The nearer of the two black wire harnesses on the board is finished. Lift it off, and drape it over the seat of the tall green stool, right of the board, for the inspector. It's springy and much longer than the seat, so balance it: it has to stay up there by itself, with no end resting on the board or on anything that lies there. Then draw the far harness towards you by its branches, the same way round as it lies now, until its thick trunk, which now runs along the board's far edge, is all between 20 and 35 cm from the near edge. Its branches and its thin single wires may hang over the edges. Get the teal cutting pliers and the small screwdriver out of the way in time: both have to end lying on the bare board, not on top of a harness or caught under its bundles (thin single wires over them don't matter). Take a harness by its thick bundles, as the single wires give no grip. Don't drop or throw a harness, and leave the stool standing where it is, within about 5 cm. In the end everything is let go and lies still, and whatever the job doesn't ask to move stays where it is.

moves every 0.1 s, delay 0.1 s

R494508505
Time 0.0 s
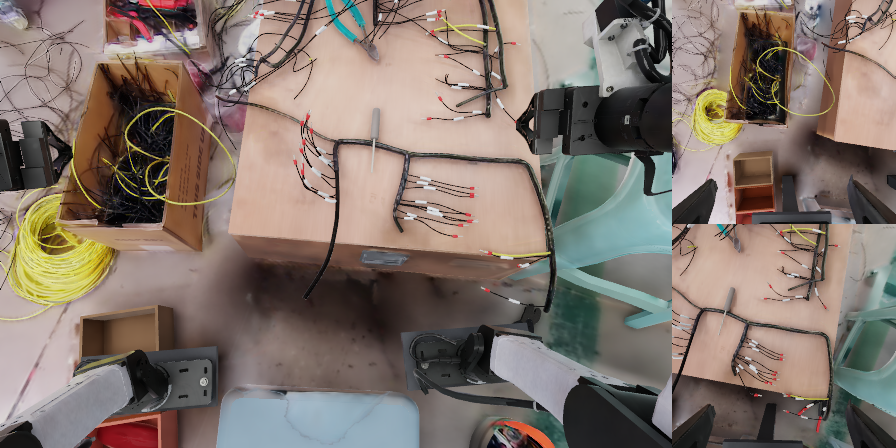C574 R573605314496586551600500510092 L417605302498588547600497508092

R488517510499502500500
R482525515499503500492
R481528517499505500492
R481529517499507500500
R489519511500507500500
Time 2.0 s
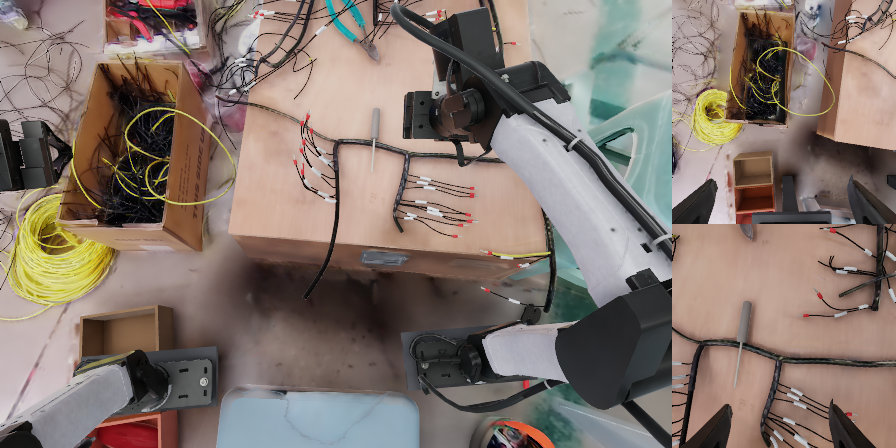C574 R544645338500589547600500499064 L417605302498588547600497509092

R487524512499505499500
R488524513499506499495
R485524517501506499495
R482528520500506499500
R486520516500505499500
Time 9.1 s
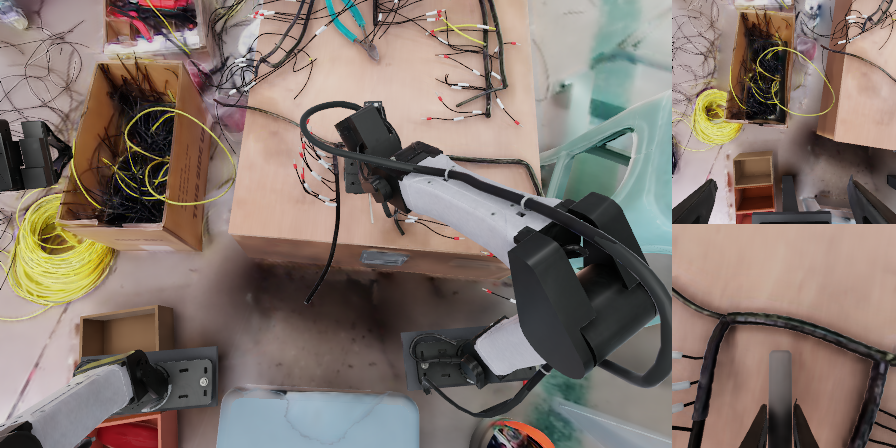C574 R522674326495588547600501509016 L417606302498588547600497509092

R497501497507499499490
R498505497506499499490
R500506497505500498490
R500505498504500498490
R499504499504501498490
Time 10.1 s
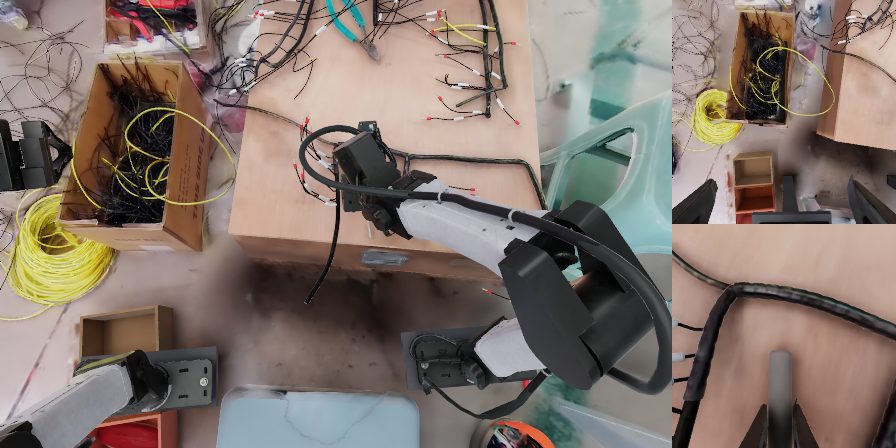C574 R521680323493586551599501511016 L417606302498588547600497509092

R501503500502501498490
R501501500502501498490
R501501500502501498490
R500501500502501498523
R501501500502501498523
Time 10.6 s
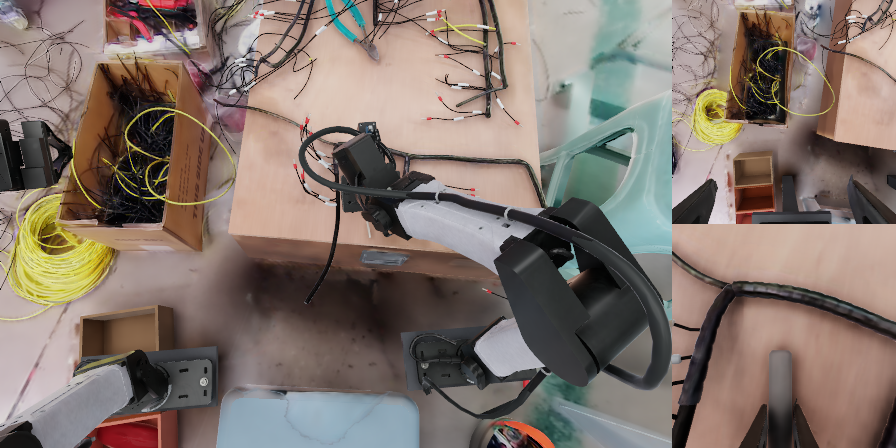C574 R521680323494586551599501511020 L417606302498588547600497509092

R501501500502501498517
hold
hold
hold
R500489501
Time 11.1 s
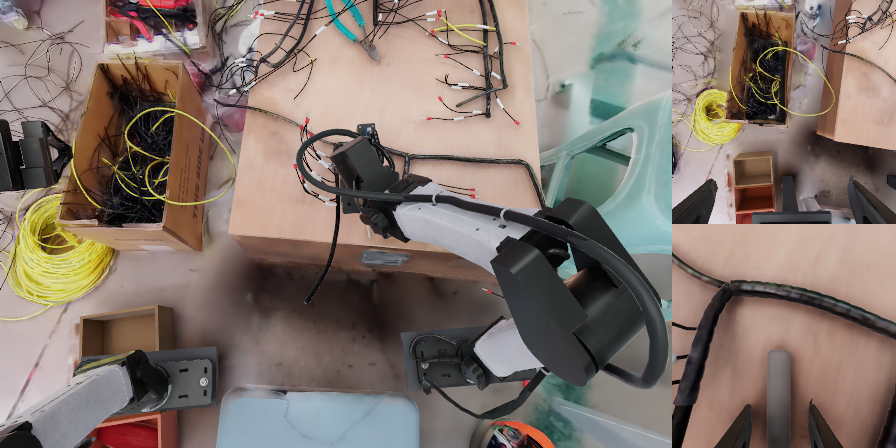C574 R522680323496585553599499510038 L417606302498588547600497509092

R499479500
R504466501502503502500
R506450506507505504500
R512453510514511506500
R519464511517515507500
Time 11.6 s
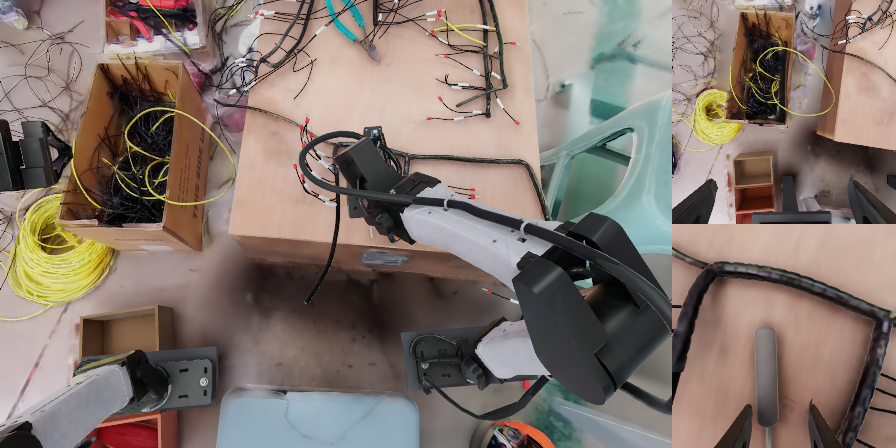C574 R525674320499585552600497507038 L417606302498588547600497509092

R527481505515518505505
R532494498511518503505
R529494500510516502500
R520491502508511502500
R517490503507510502500
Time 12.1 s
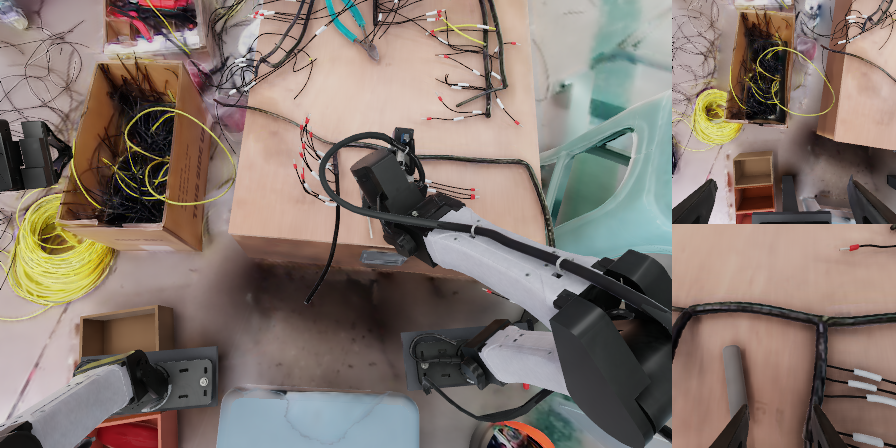C574 R534672320507577563599501489042 L417606302498588547600497509092

R515490503507508503500
R515491502507508503500
R514491502506507502500
R513491502506507502500
R513491503506507502500
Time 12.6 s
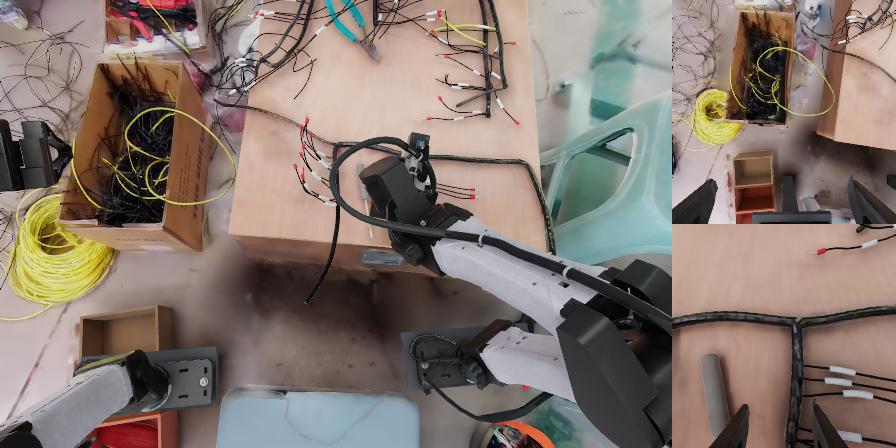C574 R538672319511574567598502481042 L417606302498588547600497509092

R513491502506507502500
R510491503505506502500
R507491503504504502500
R505490504504503502500
R504491503503502502500
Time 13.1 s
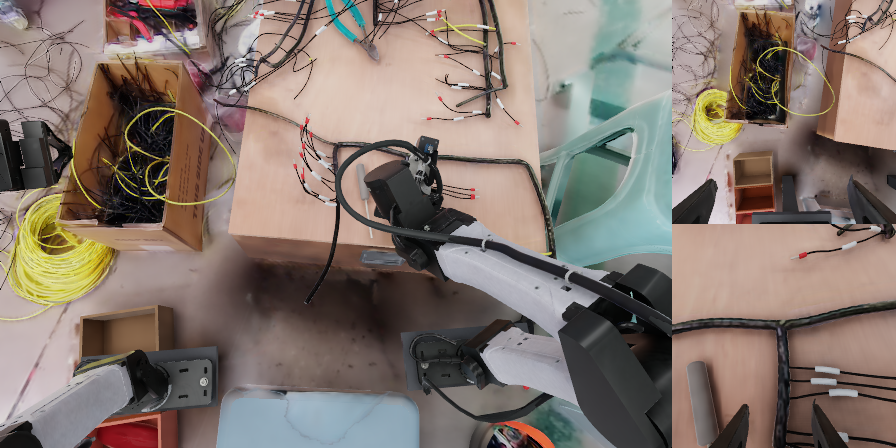C574 R540673319514572568597504477042 L417606302498588547600497509092

R504491503503502502500
R503491503503502502500
R502493503
R501496502
R501498501
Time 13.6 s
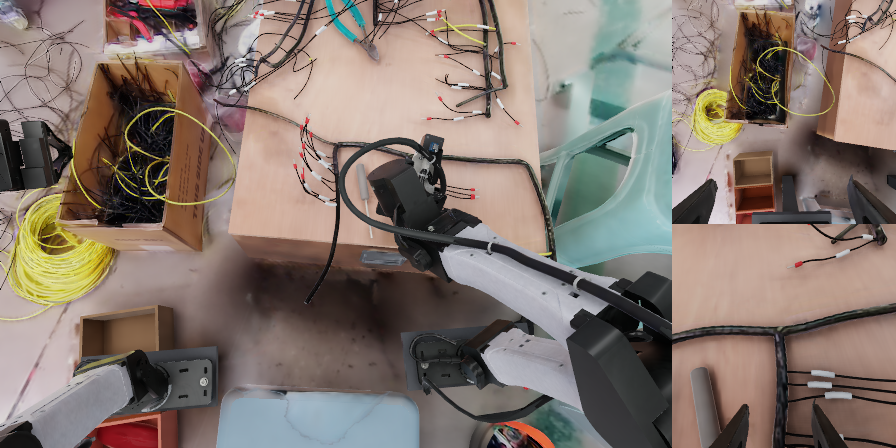C574 R541671320514571569597506475042 L417606302498588547600497509092

hold
hold
hold
hold
R501508504
R502514507
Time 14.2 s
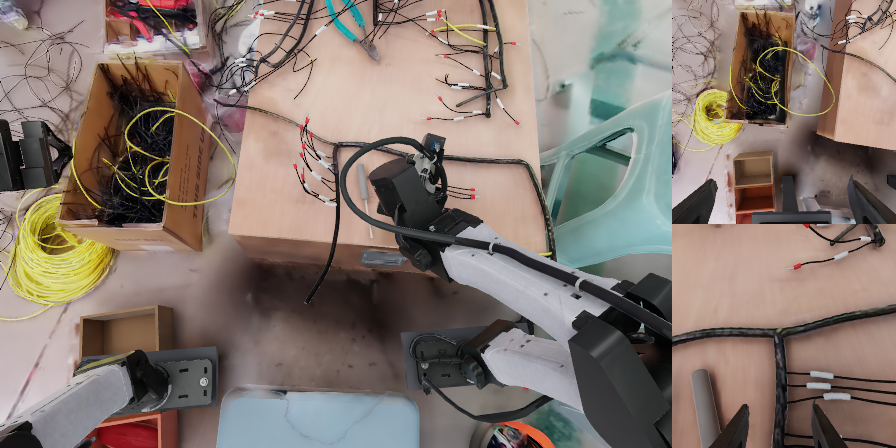C574 R541670321513569571596508474042 L417606302498588547600497509092

R503522506
R504523500495498497500
R502521499495497497500
R500518501496497498500
R499520500496497498500
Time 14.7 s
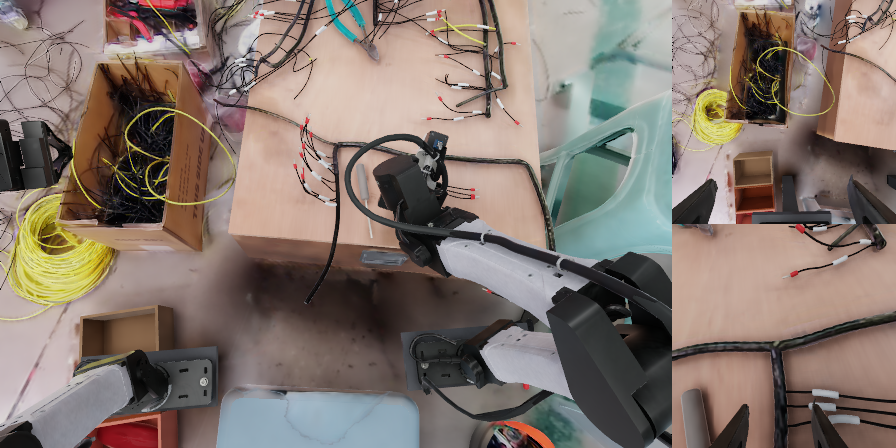C574 R542673325515567572596509472042 L417606302498588547600497509092

R500521499495496498500
R500520499495496498500
R499519499495496498500
R498519498495496498500
R498516497495496498500
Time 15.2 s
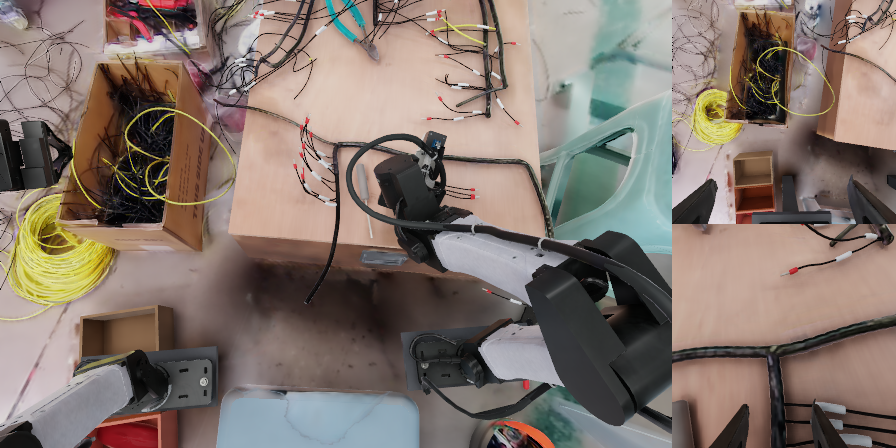C574 R543677326515567572596509472042 L417606302498588547600497509092

R498514496495496498500
R498512496495496499500
R497511496496497499500
R497511496496497499500
R497511496496497499500
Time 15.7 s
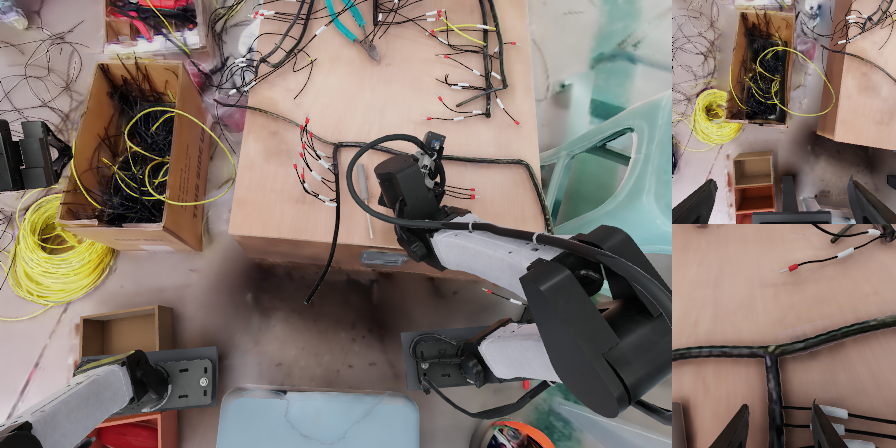C574 R543678326516568572596507472042 L417606302498588547600497509092

R497509496496497499500
R497505497498497500500
R498502498
R499502499
hold
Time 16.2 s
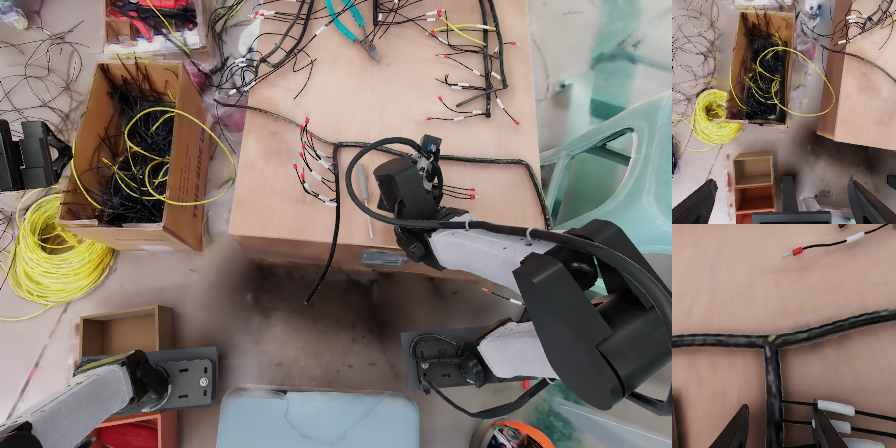C574 R543680325514570570597506475042 L417606302498588547600497509092

hold
R500500500500501500460
R500500500500501500460
R500499500500501500482
R501499500500501500489
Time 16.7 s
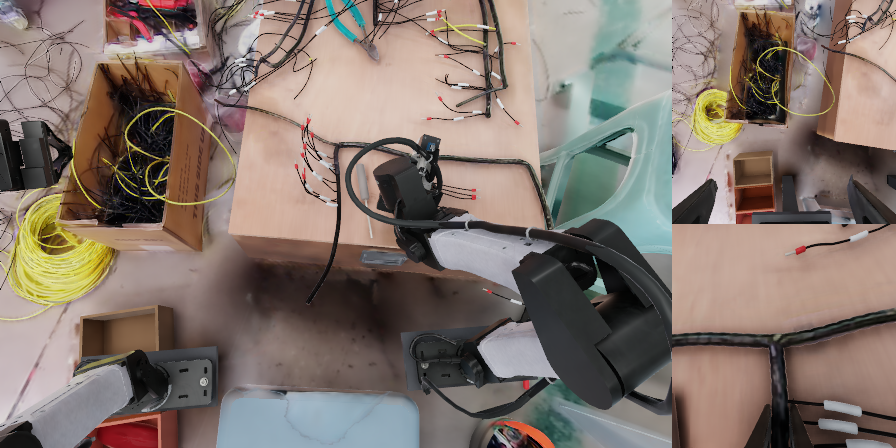C574 R542680325513570570597506475011 L417606302498588547600497509092

R501499500500501500490
R501499500500501500490
R501489500
R501478500
R500456502
R497437507504500501490
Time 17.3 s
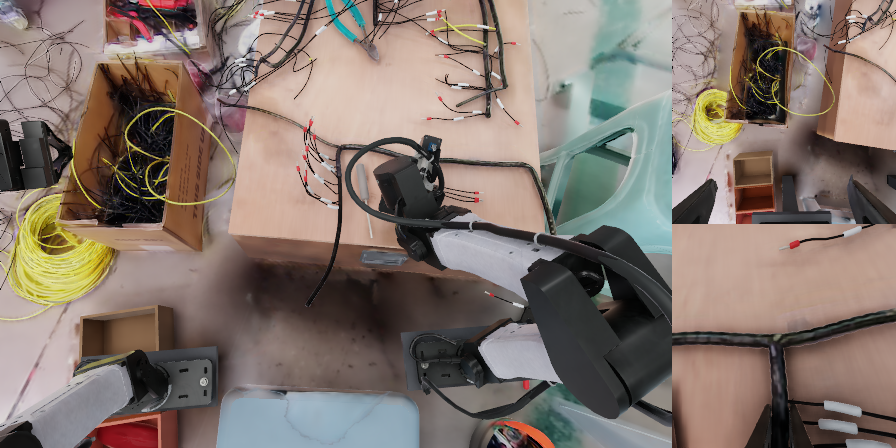C574 R545679322516575565597501475011 L417606302498588547600497509092

R495421516508500504490
R492433522512500506490
R495431522512500506490
R505432518508502503490
R510421520508504503490
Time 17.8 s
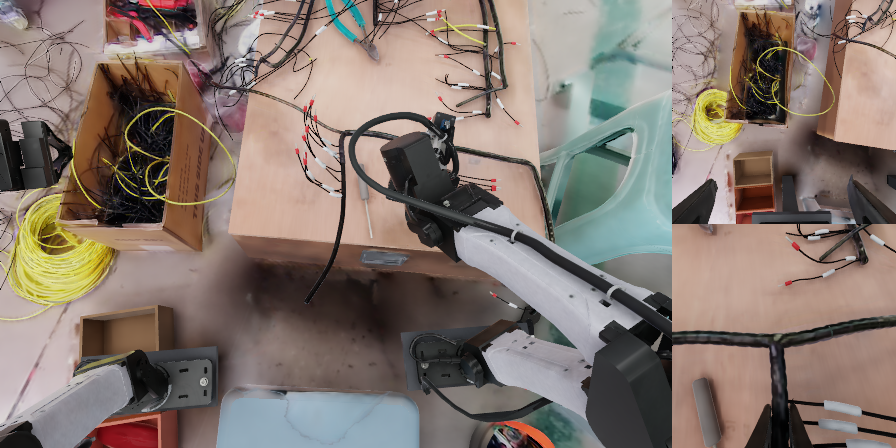C574 R545661322517576562596500474011 L417606302498588547600497509092

R505432522511503504490
R508432522511503504490
R515433519508504502490
R521424522508505501490
R521417526510505502490
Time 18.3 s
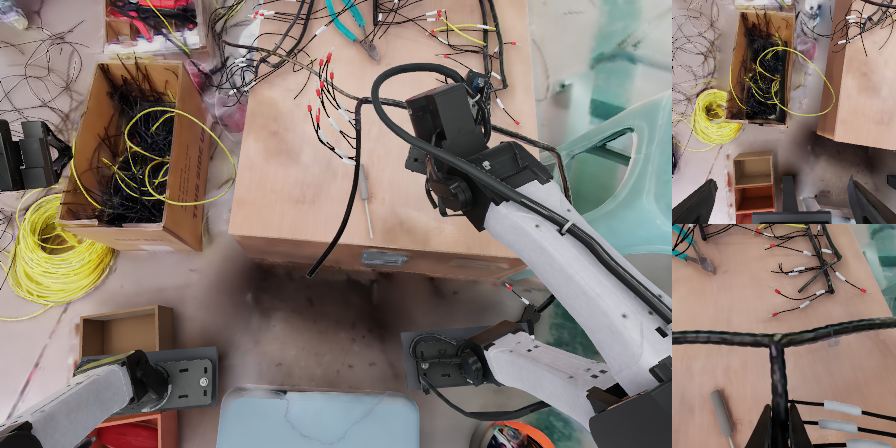C574 R551639327521575563594502466011 L417606302498588547600497509092

R514440520509502501490
R506464514507500501490
R500483507504498500490
R500485506504499500490
R500482506505499500490
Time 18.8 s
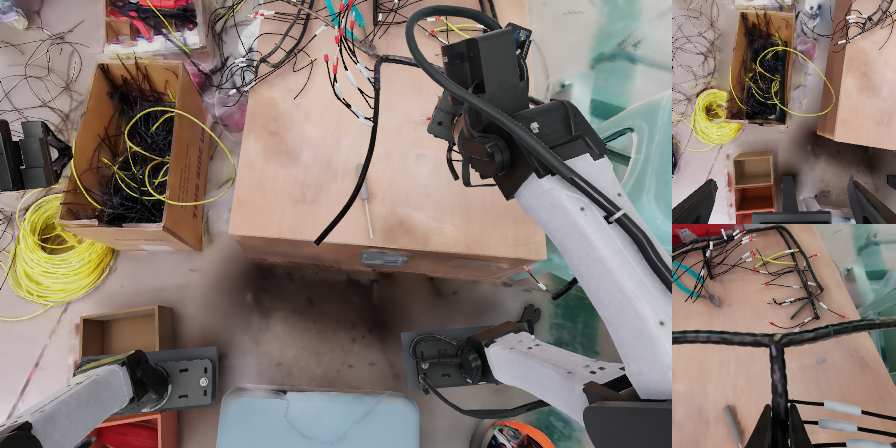C574 R554629331522573564593504464011 L417606302498588547600497509092

R501482506506499500490
R501483505505500500490
R501488504504500500490
R501490502503500500490
R501495501
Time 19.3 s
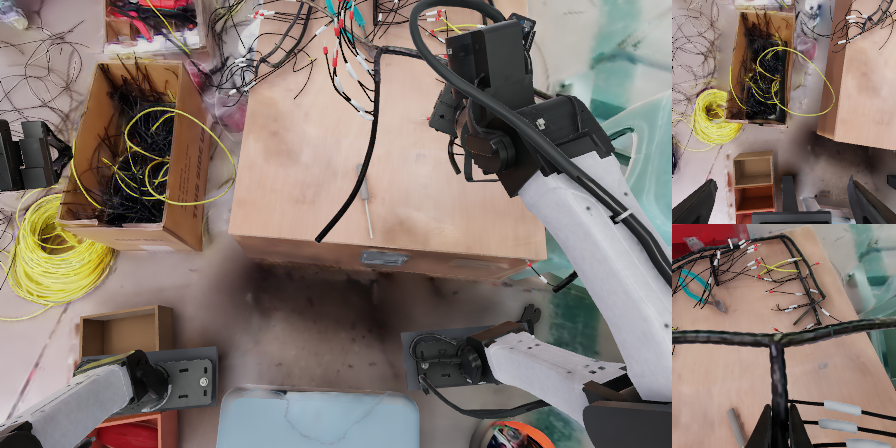C574 R554625333521572567594505465011 L417606302498588547600497509092

R501496500
R501496500
R501496500
R501496500
R501497500
R501498500
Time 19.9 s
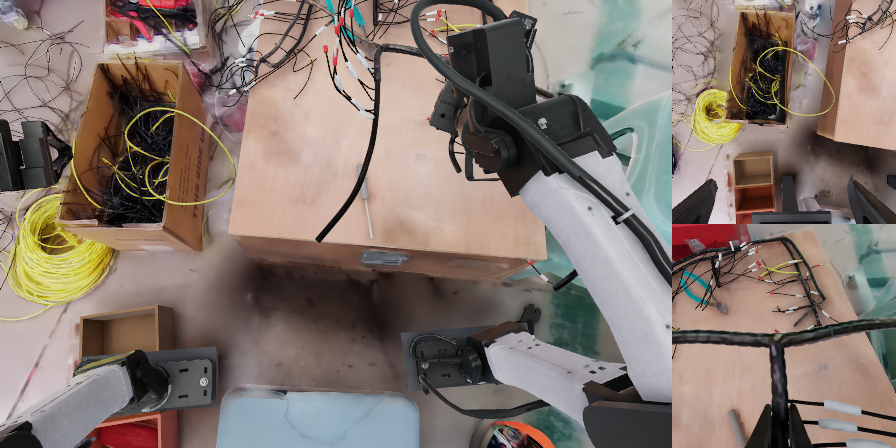C574 R554625333521571567594506465011 L417606302498588547600497509092

hold
hold
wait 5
R511497499500504500490
R522494497500508500490
R534490496500512500490
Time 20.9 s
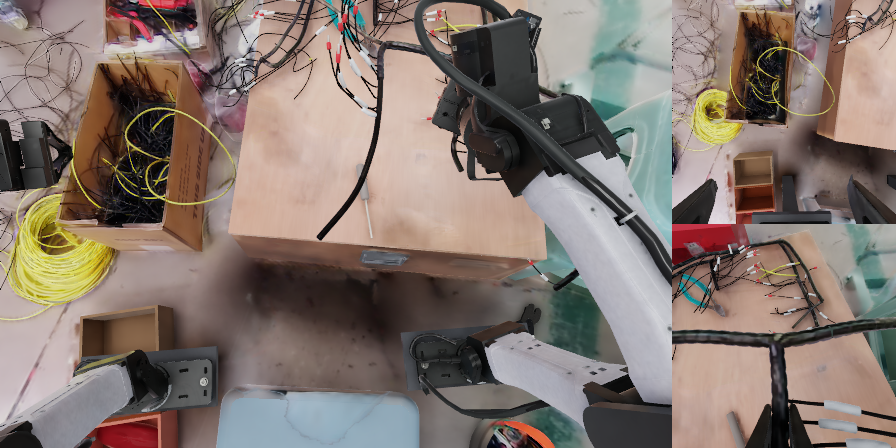C574 R557624333523570567592506462011 L417606302498588547600497509092

R539489494500515500490
R541489494500516501490
R541490494500516501490
R541490494500516501490
R540490494500516501490
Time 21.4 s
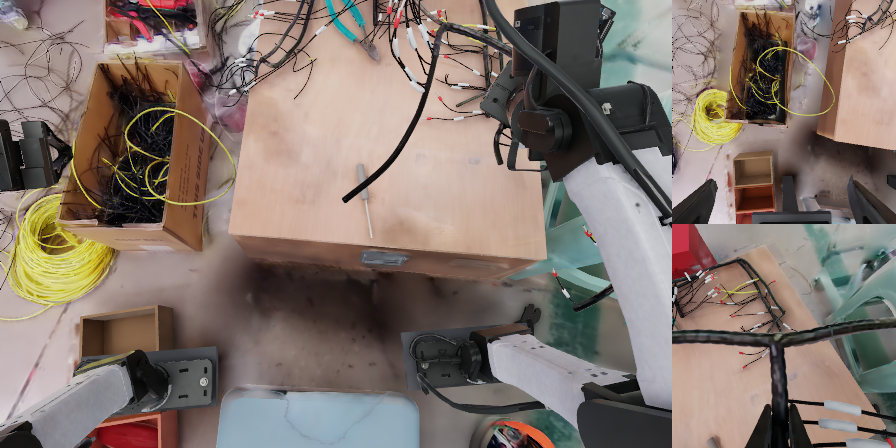C574 R575618331537570561582506444011 L417606302498588547600497509092

R540492495499516501490
R540494496499516501490
R540498497498516501490
R540503498496516501490
R541506498496516502490
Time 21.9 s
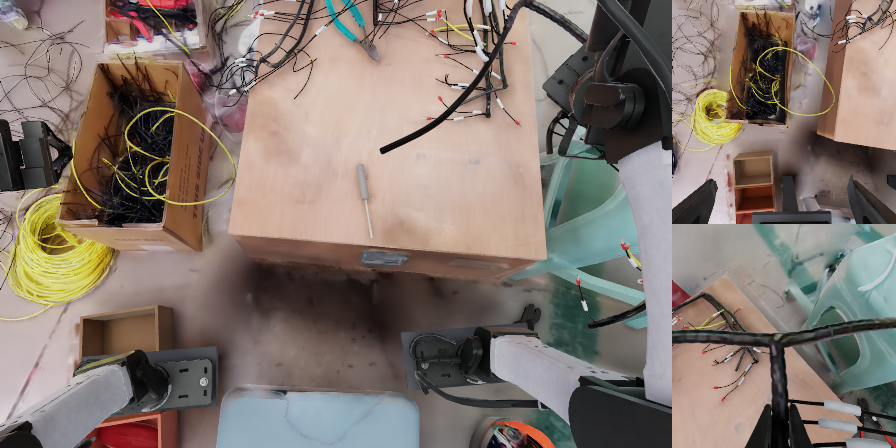C574 R593611329550568554568508427011 L417606302498588547600497509092

R540507498496516502490
R540508497496516502490
R540509498497515502490
R541511498497515502490
R542513497496515502490
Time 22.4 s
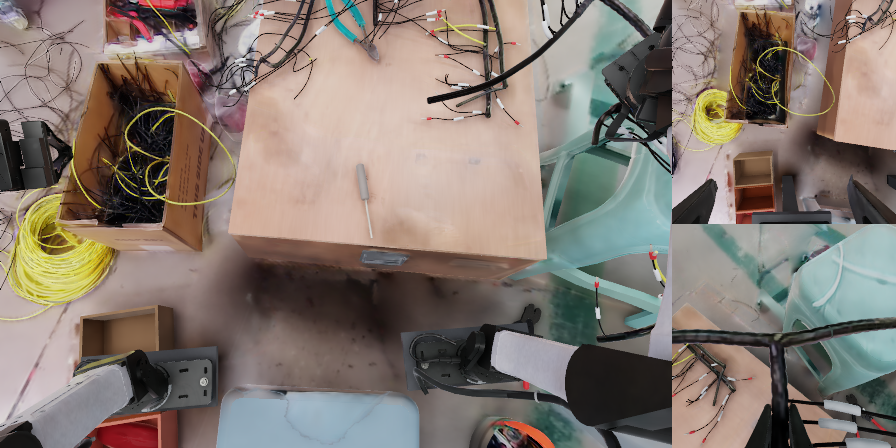C574 R610609327560568541550508414011 L417606302498588547600497509092

R542514498497514502490
R542516498497514502490
R527515500497509502490
R528516501498509502490
R532517501498510502490
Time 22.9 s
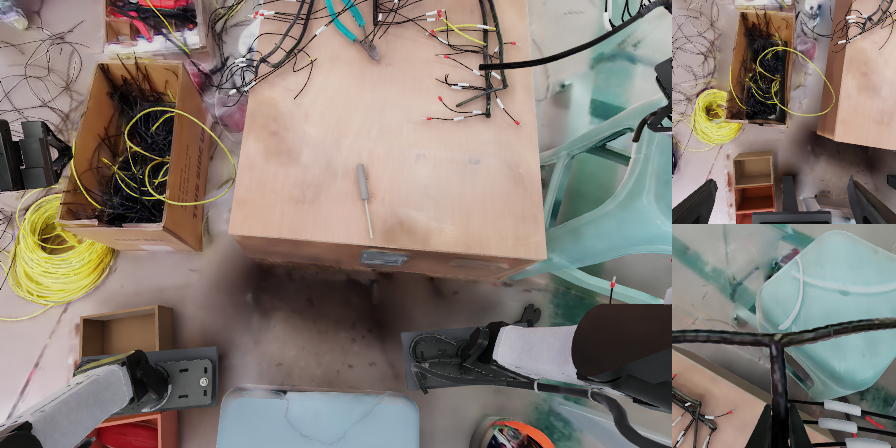C574 R625611325566569530536506407011 L417606302498588547600497509092

R541519500498513502490
R529519501497510503490
R529519501498510503490
R532518501499511502490
R540520498499513502490
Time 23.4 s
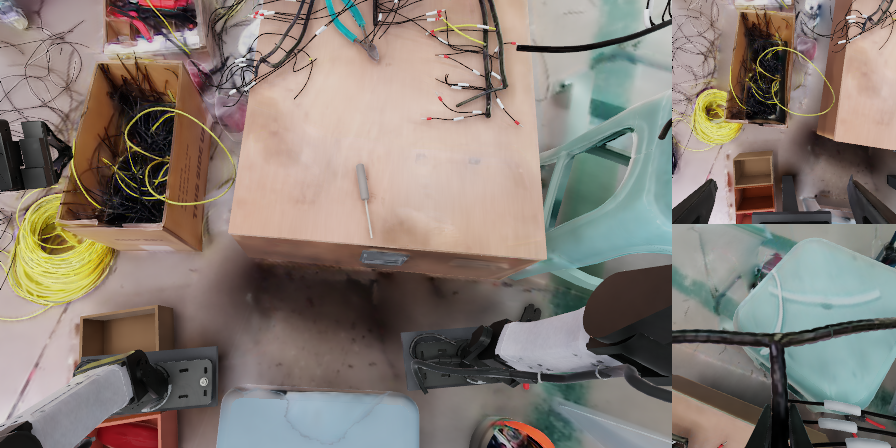C574 R639613325570569521522507403011 L417606302498588547600497509092

R529521499498510503490
R529521500498510503490
R533519500498511502490
R540521498498513502490
R529523496497510503490
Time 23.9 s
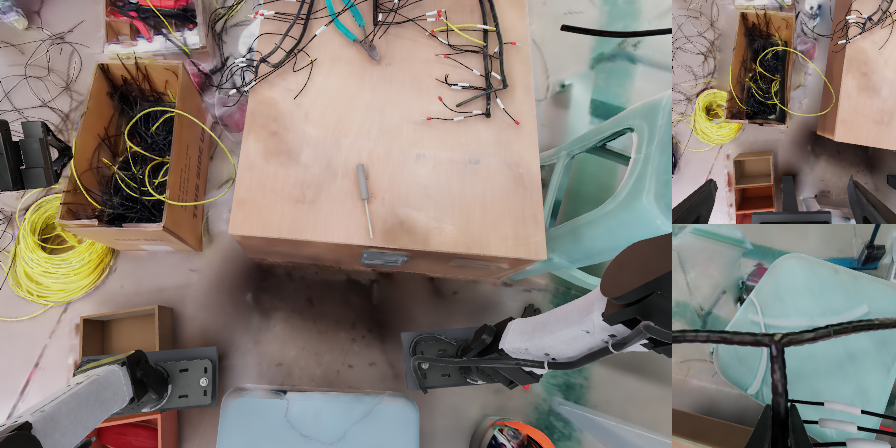C574 R654615324572568511508508401011 L417606302498588547600497509092

R528524496497510504490
R531523498497511503490
R540522498498514502490
R529524496497511503490
R528529496497511503490
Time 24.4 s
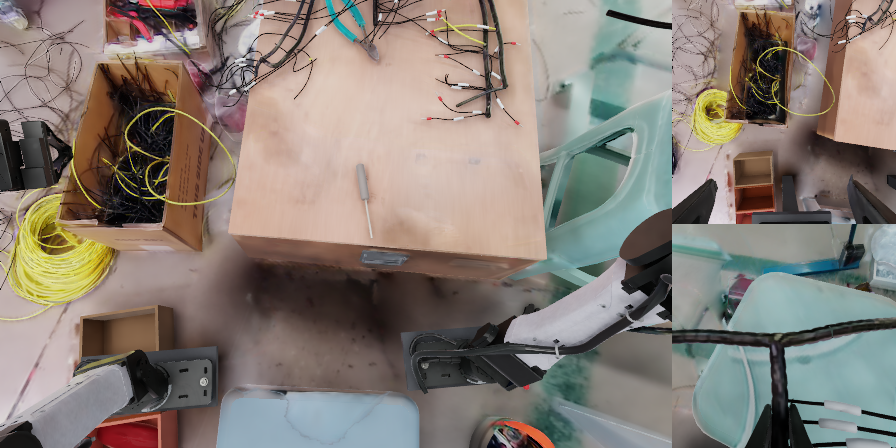C574 R668619323573568500494508400011 L417606302498588547600497509092

R528530497498511503490
R532531498499511503490
R522530497497509504490
R514534498497506504490
R508533501498503503490
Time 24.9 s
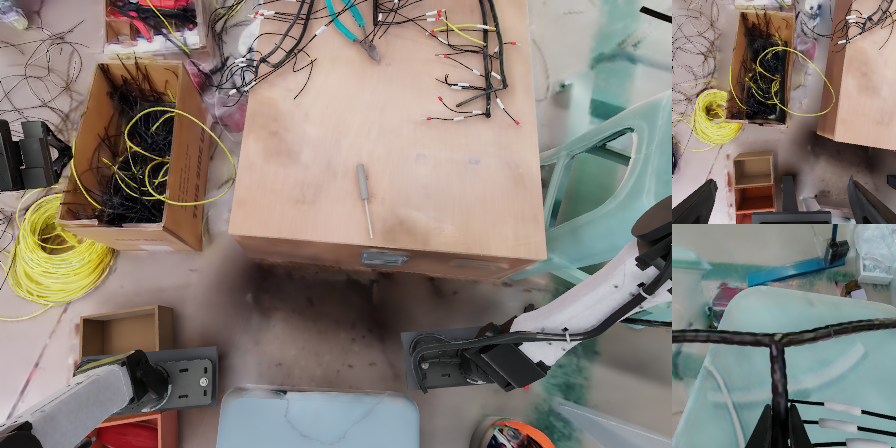C574 R678624322572569493483507402011 L417606302498588547600497509092

R507534502498502502490
R504540498496501505490
R501539497495501506490
R501535496496501506490
R500533497496500506490
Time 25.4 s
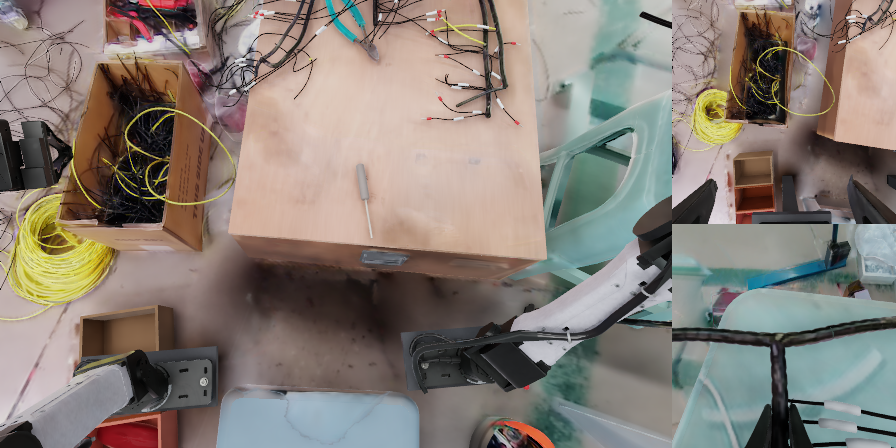C574 R681628323574567493482510402011 L417606302498588547600497509092

R500534497496500506490
R498535497496500506490
R497535497496500506490
R496532497495500507490
R495526496496500506490
